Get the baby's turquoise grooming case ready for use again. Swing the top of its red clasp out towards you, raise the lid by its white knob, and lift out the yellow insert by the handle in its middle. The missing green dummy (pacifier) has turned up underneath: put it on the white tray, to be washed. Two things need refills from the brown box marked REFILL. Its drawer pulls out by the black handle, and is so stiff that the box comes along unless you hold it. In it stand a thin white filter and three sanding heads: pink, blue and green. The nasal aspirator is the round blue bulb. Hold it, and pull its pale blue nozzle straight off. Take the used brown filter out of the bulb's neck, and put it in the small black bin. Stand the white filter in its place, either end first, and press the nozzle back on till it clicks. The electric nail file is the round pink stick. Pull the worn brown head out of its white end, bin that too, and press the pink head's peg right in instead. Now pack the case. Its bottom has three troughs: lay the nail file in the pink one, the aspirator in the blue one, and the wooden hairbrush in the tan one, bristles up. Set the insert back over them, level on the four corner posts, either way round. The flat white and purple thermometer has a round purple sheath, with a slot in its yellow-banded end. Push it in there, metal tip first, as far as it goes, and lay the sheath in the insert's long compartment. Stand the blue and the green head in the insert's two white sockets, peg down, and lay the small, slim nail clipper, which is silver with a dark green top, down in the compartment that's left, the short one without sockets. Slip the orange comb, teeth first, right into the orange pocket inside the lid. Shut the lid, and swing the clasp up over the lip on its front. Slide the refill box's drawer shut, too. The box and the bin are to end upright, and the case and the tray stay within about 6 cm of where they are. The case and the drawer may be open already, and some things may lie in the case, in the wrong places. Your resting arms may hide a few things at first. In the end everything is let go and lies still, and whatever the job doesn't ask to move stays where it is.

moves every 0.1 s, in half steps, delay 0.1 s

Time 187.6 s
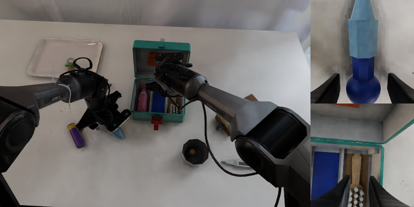C560 R517654350516592536599486493023 L457670330494600505434500425050

L500500500500500500460
L501498502500500500463
L500498500500500500463
L501498502500500500463
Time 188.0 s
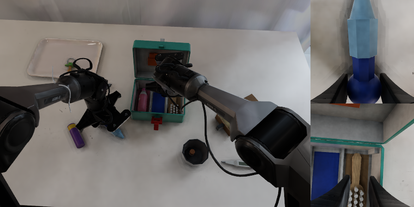C560 R517654350516592536599486493023 L457670330494600505434500425037

L503478500
L502458499
L504432499
L503412498
L503434498
L502462496
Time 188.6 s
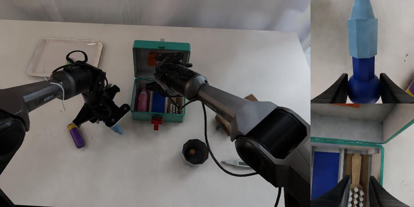C560 R517654350516592536599486493023 L457661331494600506435501424037

L502484496
L502490496
L503490498
L504490499
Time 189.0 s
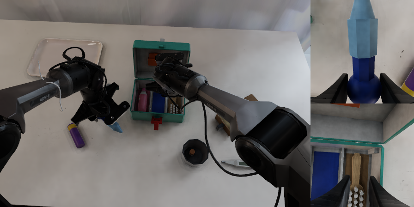C560 R517654350516592536599486493023 L457658330494600506435500424037

L503490500
L503494500
hold
hold
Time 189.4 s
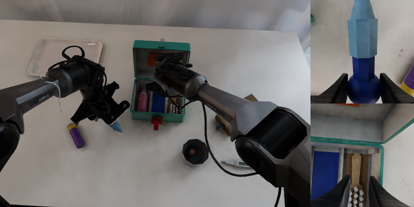C560 R517654350516592536599485493023 L457657330494600506435500424037

hold
R496482475505488504523
R493466450510476507523
R488466454512476509511
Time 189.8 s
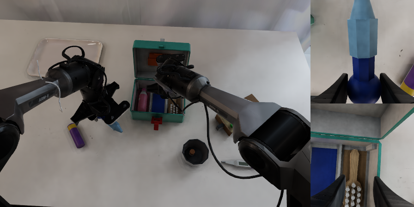C560 R518653347515592536599486495040 L457657330494600506435500424037

R481460454516472511500
R483456450517468512500
R486464458514472509500
R484460455516470511500
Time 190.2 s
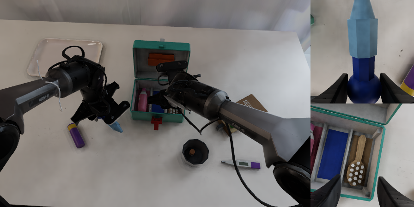C560 R516646338504590544599491509045 L457657330494600506435500424037

R483456448516468511500
R486462455514472509500
R482460453514472509500
R482456446516468511500
